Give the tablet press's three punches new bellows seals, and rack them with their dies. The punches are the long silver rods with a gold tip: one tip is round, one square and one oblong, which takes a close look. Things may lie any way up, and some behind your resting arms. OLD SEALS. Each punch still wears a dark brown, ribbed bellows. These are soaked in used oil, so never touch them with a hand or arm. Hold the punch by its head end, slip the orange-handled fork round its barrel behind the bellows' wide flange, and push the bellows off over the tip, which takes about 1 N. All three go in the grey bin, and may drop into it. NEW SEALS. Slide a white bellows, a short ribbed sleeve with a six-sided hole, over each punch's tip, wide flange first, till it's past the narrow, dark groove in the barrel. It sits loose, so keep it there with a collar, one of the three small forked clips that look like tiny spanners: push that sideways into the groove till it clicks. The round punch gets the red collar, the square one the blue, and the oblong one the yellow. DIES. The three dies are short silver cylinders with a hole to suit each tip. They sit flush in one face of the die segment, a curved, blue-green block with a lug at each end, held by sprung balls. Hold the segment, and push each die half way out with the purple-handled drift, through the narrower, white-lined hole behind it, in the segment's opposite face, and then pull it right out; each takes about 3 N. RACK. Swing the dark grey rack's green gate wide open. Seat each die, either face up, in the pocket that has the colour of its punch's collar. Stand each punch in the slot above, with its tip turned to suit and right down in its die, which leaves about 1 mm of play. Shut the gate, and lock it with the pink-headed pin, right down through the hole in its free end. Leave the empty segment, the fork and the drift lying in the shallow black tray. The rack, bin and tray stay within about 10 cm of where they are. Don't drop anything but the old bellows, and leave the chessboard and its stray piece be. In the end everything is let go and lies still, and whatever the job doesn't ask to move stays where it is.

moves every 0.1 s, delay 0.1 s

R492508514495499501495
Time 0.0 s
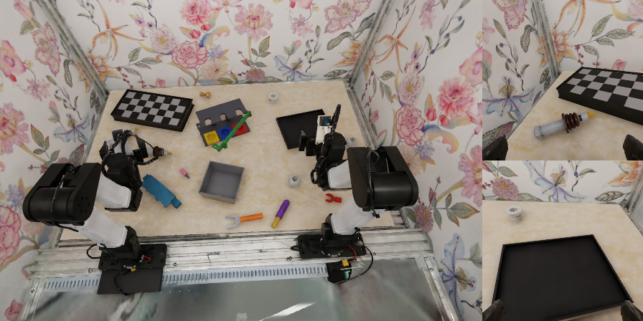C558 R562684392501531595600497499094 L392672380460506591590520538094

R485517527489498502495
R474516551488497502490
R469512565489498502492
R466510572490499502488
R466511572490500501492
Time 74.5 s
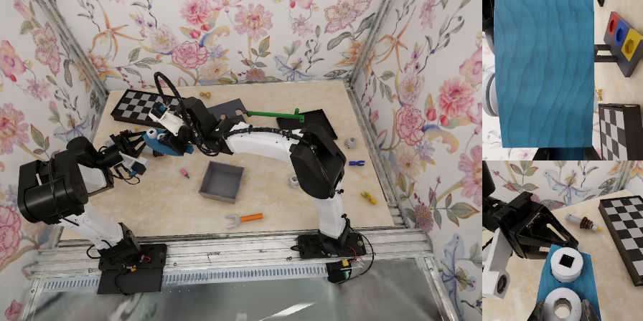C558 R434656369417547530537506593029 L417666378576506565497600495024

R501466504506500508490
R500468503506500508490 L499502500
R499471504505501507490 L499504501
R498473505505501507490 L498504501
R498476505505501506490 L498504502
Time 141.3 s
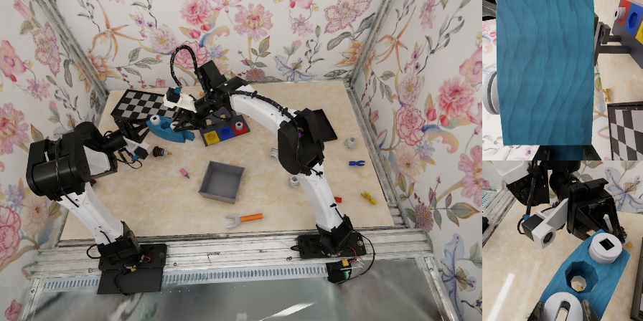C558 R442656379414548480478501598030 L417666392579503561498600498024

R499468500507499507490
R499470500506499507490
R500482499504499505490
hold
R499516500496499498490
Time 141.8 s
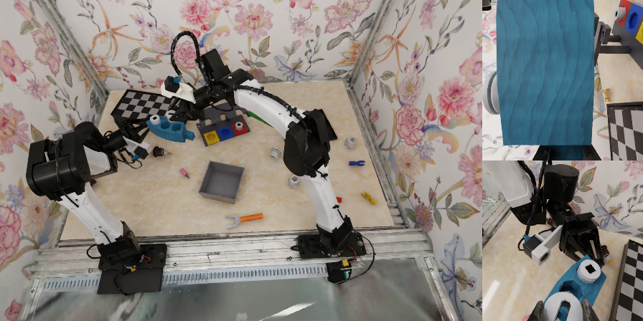C558 R442643380411542485479490597030 L417666392579503561498600497024

R499521500495499497490
R499521500495499497490
R499521500495499497490
R499520500495500497490
R500515500496500497490
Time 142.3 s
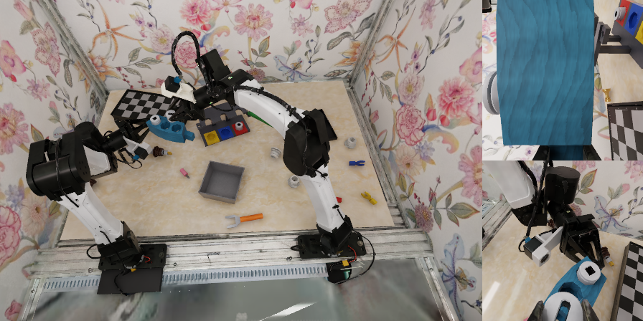C558 R441644380411541483478491597030 L417666392579503561498600498024

R500507500
hold
R500496500
R500495500
R500495500
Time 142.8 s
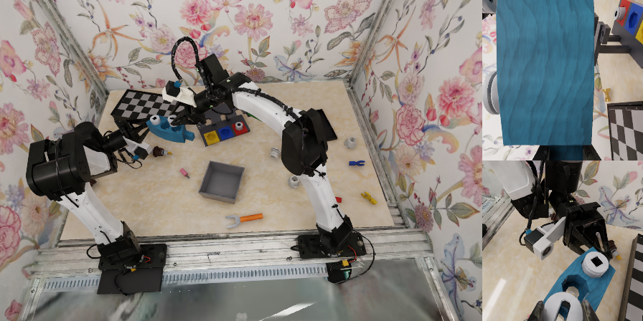C558 R441648380412543482477495597030 L417666392579503561498600498024

R500495500
R500495500
R500496500
R500497500
R500497500
R500497500
R514486515504510500490
